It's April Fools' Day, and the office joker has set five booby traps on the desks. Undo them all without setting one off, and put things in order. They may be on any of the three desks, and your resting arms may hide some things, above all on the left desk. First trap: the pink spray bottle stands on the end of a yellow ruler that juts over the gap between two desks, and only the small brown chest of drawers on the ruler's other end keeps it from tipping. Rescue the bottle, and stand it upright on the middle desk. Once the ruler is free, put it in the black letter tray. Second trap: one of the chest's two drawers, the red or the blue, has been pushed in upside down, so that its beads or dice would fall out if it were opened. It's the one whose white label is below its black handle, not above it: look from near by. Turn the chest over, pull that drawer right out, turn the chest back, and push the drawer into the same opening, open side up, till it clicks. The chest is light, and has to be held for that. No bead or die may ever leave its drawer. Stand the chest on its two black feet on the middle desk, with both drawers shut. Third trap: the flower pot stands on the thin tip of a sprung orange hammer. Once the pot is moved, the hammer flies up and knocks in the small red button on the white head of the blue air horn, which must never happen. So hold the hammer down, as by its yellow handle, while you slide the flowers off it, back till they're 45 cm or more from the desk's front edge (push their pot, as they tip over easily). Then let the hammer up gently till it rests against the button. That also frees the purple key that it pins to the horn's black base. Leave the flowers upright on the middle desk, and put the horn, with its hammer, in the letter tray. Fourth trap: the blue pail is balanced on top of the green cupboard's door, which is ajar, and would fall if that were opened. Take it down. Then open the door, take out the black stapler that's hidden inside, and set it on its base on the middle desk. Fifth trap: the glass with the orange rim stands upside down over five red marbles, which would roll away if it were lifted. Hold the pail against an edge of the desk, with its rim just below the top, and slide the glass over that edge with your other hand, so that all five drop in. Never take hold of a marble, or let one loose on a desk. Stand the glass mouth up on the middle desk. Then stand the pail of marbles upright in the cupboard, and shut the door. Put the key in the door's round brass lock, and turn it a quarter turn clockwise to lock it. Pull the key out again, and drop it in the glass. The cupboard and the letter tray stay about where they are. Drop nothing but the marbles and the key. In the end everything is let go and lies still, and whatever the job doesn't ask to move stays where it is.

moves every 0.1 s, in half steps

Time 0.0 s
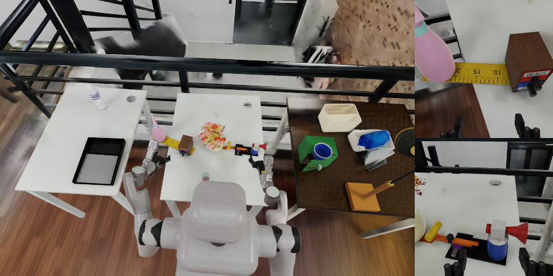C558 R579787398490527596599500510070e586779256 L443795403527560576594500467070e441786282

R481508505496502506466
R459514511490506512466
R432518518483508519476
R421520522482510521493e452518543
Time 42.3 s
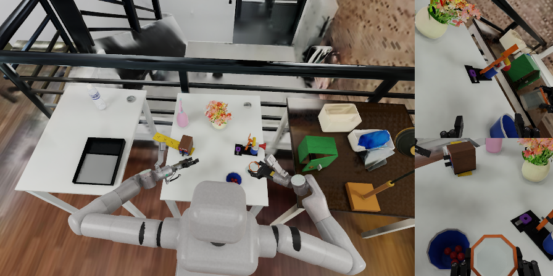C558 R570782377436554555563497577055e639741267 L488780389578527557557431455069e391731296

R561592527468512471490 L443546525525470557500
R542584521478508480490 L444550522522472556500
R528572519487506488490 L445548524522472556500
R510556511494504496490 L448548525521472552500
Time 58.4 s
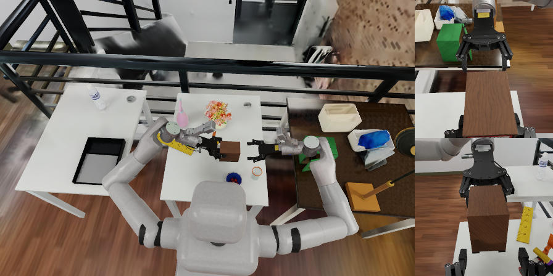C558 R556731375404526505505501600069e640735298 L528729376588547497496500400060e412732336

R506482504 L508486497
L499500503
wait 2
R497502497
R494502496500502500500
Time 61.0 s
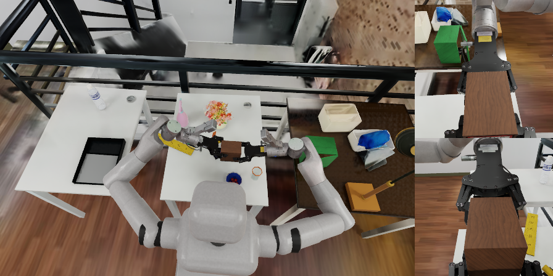C558 R540735374404526506506500600060e639736302 L528728376588547496495500400060e413731337

R500500500 L500500500500500500514
R498500501 L500502500500500500512
L496500499500500500509
L494498500
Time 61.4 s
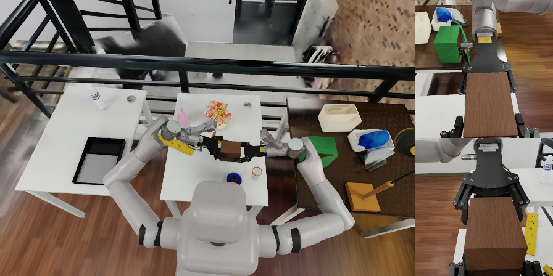C558 R539735374404526505506500600060e638736302 L528728376588547496495500400069e413730337

L477490502
L465480502
L449476506499498498500
L441478507501498496500
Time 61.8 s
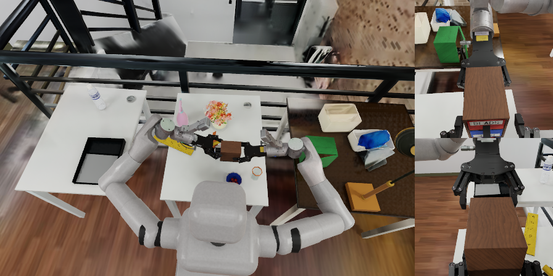C558 R539735374404526506506500600060e639736302 L521725376589546495494500400069e409729333

R499500498506500500490e507488495 L443500508500498487465
R499500498511500500490e507486491 L451520505499498481465
R502500495526500497490 L460550500496500476475
R501500496543500495490 L467562497496500472493
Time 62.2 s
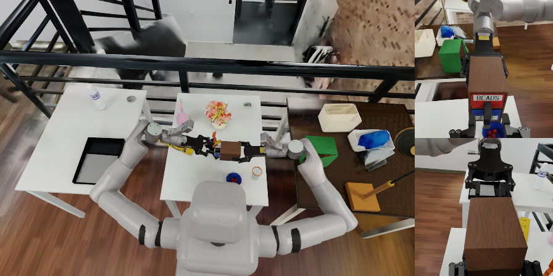C558 R539734374404525510506485599060e640734300 L512728376595531495494502400035e402733324

R501504491558500496490 L474562499494500477500
R500506489568500494490 L478552497494500483500
R502510487570500494490 L487528500497498491500
R502510487573500495490 L494514500
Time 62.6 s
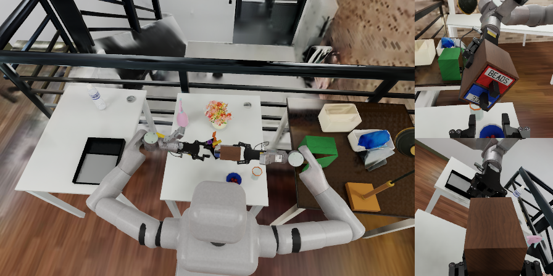C558 R539734374405520522505438578060e643731292 L509736376598521494494500400035e399737317

R502512487573500495490
R502514487571498496490e504504464
R500514487571498496490e498516471
R498514490569500496490
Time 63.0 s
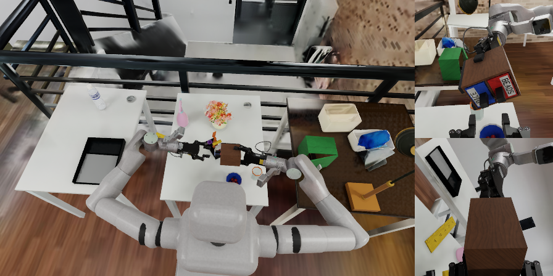C558 R540736373405510531501405533060e643732285 L509736376598521494494500400035e399737317

R497514491569498496490
R497512492571498497490
R499512498572500499490
R499510498570500500490
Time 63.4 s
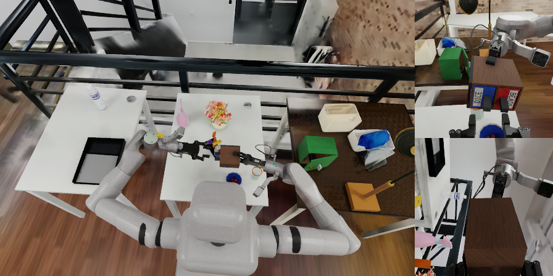C558 R539738372405496531496403478060e639743282 L509736376598521494494500400035e399737317

R501508502570500500490
R501504504572500499490e445586496
R502502506573500501490e451568507
R501500508573500501490
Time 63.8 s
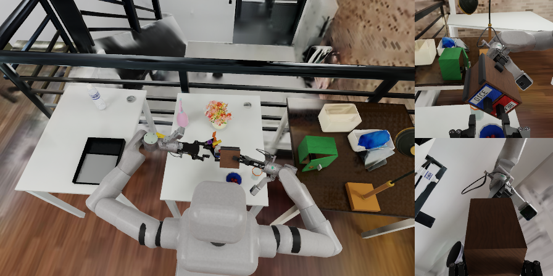C558 R539739372405483525495428430060e630757282 L509736376598521494494500400035e399737317

R501502508574500499490
R501500508574500499490
R499500509571500497490
R499498509569500496490
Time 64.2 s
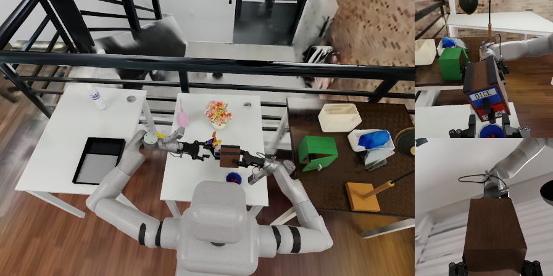C558 R539740373404476513494474404060e626761288 L509736376598521494494500400035e399737317

R499496509557500498490
R501496508544500499490e497496533
R500498506523500500490e506490521
R501500504506500498490 Le498490501
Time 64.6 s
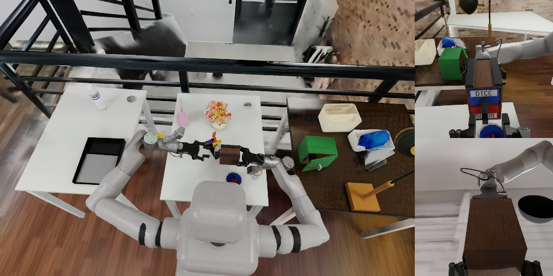C558 R539740374404474506493499400060e624762293 L509736376598521494494500400035e399736317

Le498490501
hold
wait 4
L501502502
L501504502
